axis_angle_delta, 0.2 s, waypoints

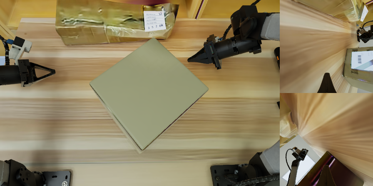R 381 -187 69, 8 79 -61, -59 -46 -67, 0. L 341 294 70, 35 -80 -49, -20 -58 79, 0. Camera 53 11 558, 38 -2 -92, -3 -100 1

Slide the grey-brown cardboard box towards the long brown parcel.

right position: -2.7 1.5 2.1; rotation: 0.12 -0.87 0.47 26.9
left position: -6.5 -4.0 -0.1; rotation: -0.22 0.95 0.23 10.7
